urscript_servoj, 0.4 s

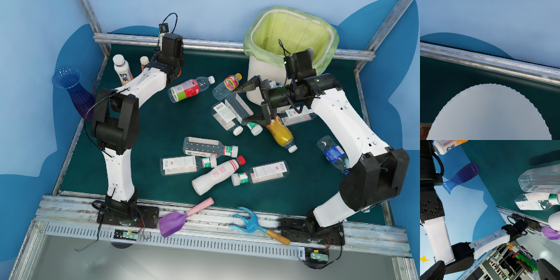R joints 23 92 85 -50 -57 68, 297 -39 260, -3 88 -47, -50 -42 -76, 88. L joints -14 115 89 -4 -26 -16, 578 237 181, 86 24 -45, 27 -96 1, 52. Camera -148 26 890, 46 3 -89, 8 -100 1
servoj([0.3936, 1.6054, 1.4887, -0.8697, -0.9884, 1.1874]) # right
rq_move(4) # right
servoj([-0.2490, 2.0142, 1.5564, -0.0641, -0.4500, -0.2744]) # left
rq_move(107) # left

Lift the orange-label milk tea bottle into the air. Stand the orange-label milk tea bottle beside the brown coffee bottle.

servoj([0.3941, 1.6062, 1.4890, -0.8760, -0.9887, 1.1882]) # right
rq_move(1) # right
servoj([-0.2401, 2.0442, 1.4958, -0.0239, -0.4752, -0.2834]) # left
rq_move(151) # left
